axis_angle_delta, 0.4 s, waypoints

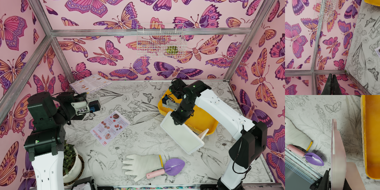R 280 -105 196, -1 13 -99, 69 -72 -10, 12. L 287 291 407, 90 -30 -31, -38 -21 -90, 0. Camera -113 71 911, 62 -1 -79, -2 -100 0

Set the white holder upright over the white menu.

right position: -0.8 4.2 6.5; rotation: 0.49 -0.72 0.48 22.9; gripper: 0.0
left position: 0.0 0.0 0.0; rotation: 0.21 -0.98 0.01 0.1; gripper: 0.0
